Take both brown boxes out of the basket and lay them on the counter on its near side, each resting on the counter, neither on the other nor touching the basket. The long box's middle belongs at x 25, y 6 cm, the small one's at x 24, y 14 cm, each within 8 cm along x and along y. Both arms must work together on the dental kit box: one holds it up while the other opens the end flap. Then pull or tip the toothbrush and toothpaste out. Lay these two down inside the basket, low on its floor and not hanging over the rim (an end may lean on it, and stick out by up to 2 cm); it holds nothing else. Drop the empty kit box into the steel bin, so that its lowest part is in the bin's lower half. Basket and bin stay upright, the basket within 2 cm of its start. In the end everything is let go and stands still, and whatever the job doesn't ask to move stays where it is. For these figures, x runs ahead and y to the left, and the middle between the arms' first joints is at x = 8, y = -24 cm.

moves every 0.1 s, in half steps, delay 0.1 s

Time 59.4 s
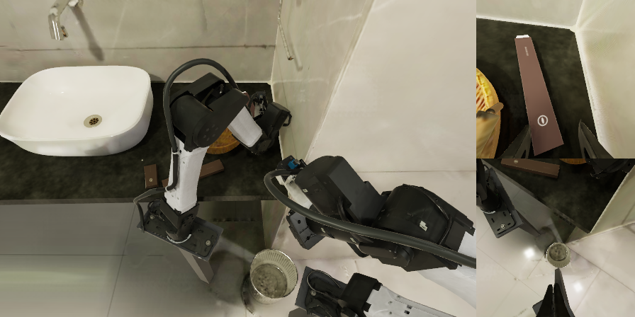C556 R531624299471586542582500557000 L522671405506553585600494496046

L494492483
L493494473
L494502471
L494510471
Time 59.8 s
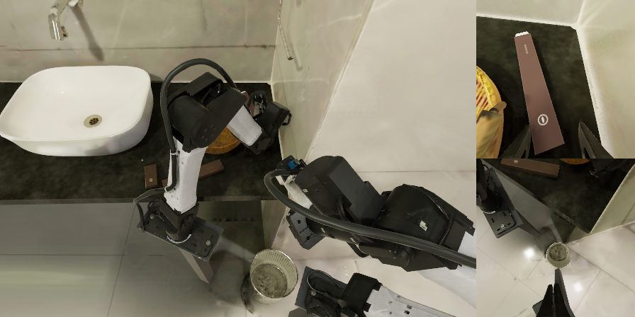C556 R531624299471586542582500557000 L521671404505555584600495496046

L499518476
L505522476
L510504487503500494500
L509490493505498495500
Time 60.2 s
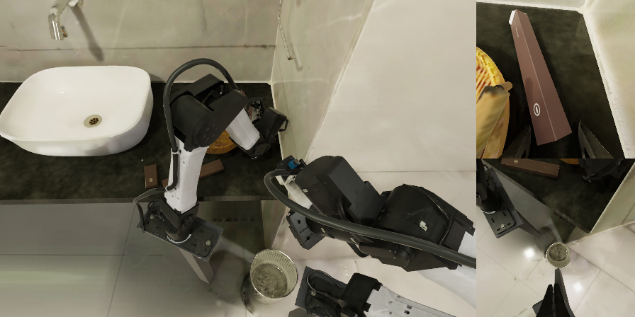C556 R531624299471586542582500557000 L519676401505558582600497496046

L507490493505498495500
L507490493505498495500
L507490493505498495500
L507490493
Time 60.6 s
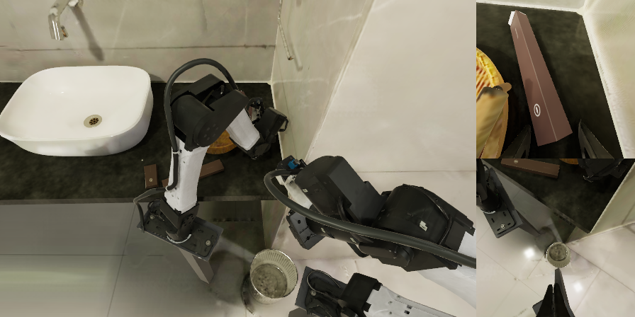C556 R531624299471586542582500557000 L520676401505557582600496496046

L507490493
L505490495
L502492496
L500492500
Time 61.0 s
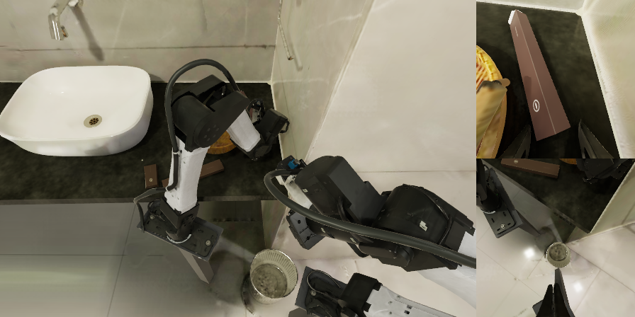C556 R531624299471586542582500557000 L520676400506556583600495496046

L500492500
L500492500
L500492500
L500492500
L502492502
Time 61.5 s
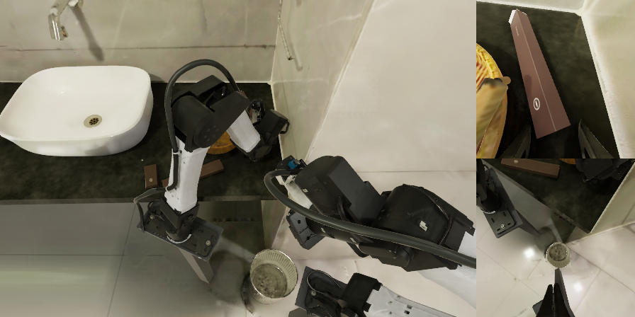C556 R531624299471586542582500557000 L520676400506556583600495497046

L502492502
L501492504
L501492504
L506494503500504500500
L510496503500506500500
L510496503500508500500
L512496503502508500500
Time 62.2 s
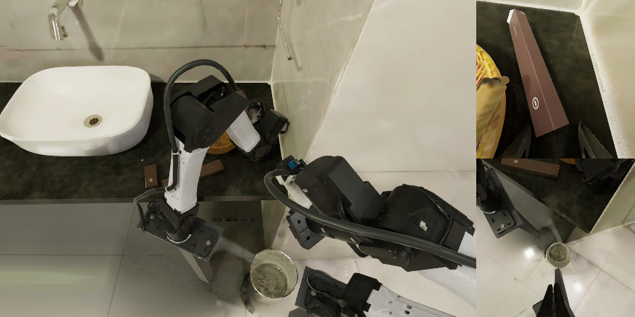C556 R531624299471586542582500557000 L521676400507557582600494495046

L510490503502506502500
L508486503
L508486503
L507488505
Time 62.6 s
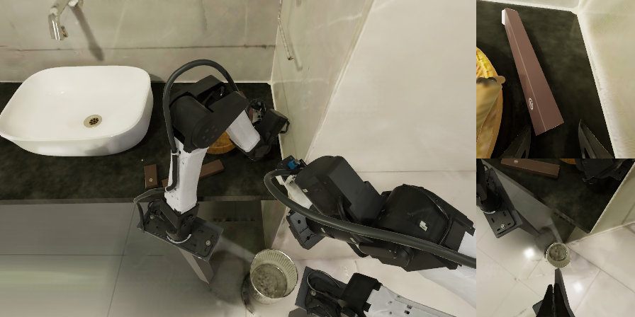C556 R531624299471586542582500557000 L521675399508557582600494494046

L507490505
L505492507
L505492507
L505492507
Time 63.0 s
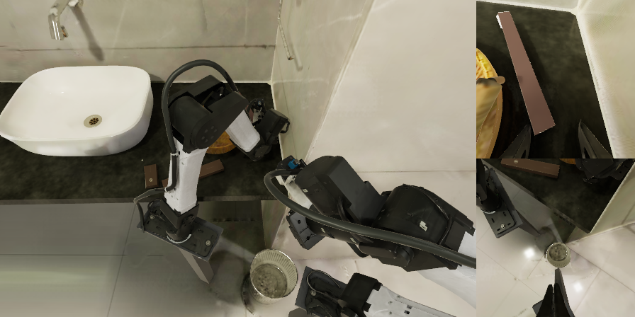C556 R531624299471586542582500557000 L522675399509557582600494494046

L505492505
L505492505
L505492505
L505492505
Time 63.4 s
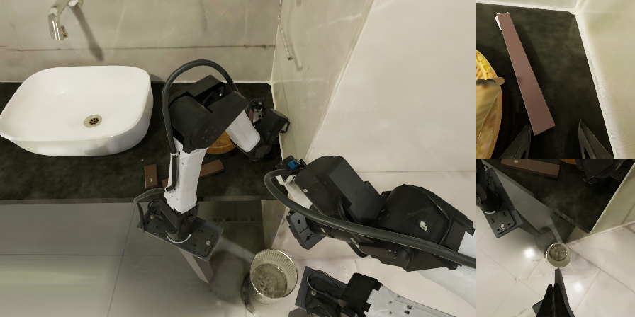C556 R531624299471586542582500557000 L522675399509557582600496493046

L505492505
L505492505
L504496502
hold
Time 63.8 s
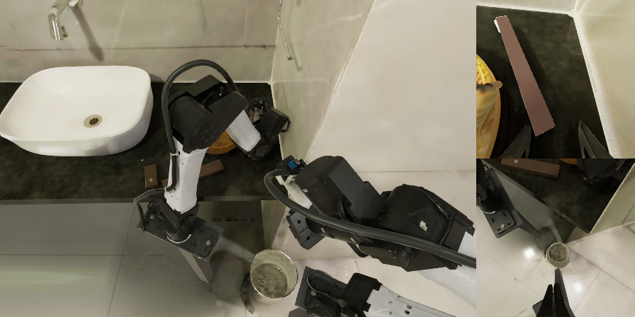C556 R531624299471586542582500557000 L522674400509556582600495492046

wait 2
L494500503500496500500
L489500505500492500500
L487500510500490498500
L486498516500490498500
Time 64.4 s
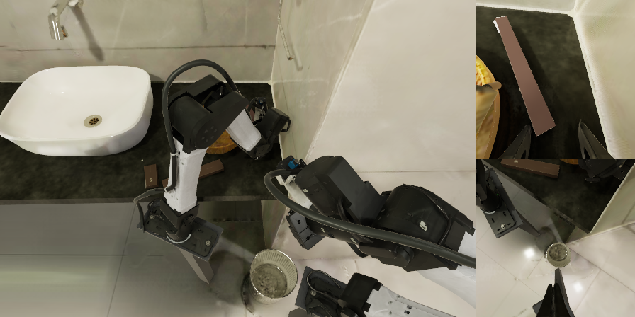C556 R531624299471586542582500557000 L522674400509556582600496493046

L485500520500492498500
L485502522500494498500
L484506518500494500500
L486508512
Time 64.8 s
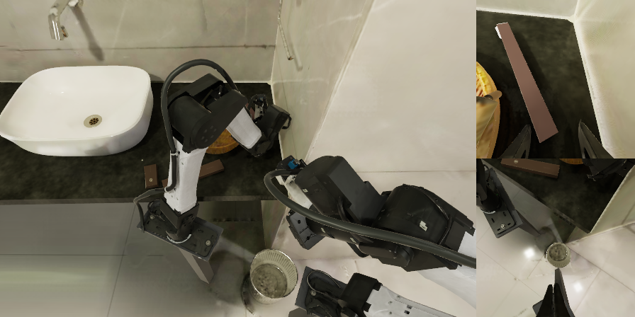C556 R531624299471586542582500557000 L522672402508555583600495494046

L491512507
L489512505
L489512505
L489512505
L491512505
L494512503
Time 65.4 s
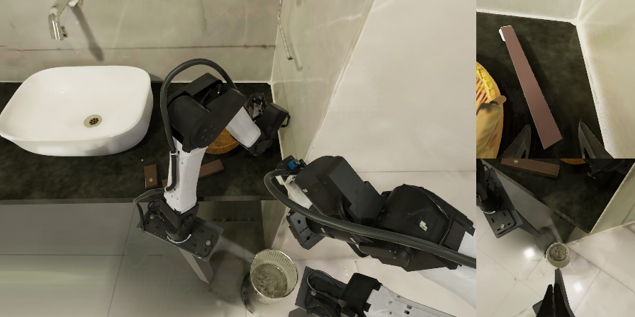C556 R531624299471586542582500557000 L521672403507555583600494495046

L498512500
L500510500
L500506500
hold
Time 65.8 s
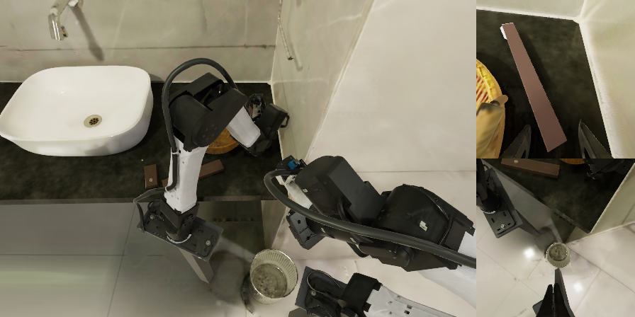C556 R531624299471586542582500557000 L521674403506556583600495496046

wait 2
L500500500500500500495
L500500500500500500495
L500500500500500500494
L500500500500500500494
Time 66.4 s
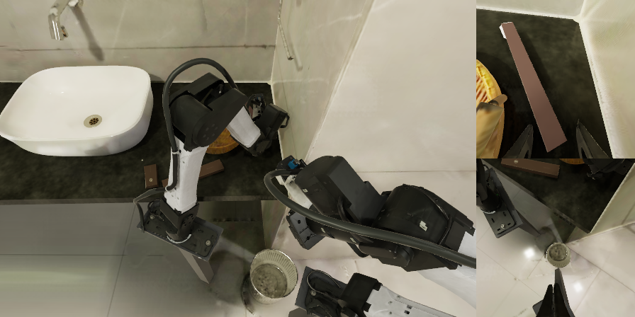C556 R531624299471586542582500557000 L521674403506556583600495496041

L500500500500500500494
L500500500500500500494
L500500500500500500494
L500500500500500500494
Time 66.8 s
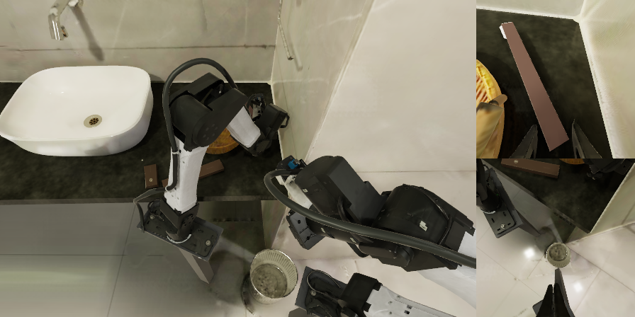C556 R531624299471586542582500557000 L521674403506556583600495496031

L500500500500500500494
L500500500500500500494
L500500500500500500494
L498502498500500500494
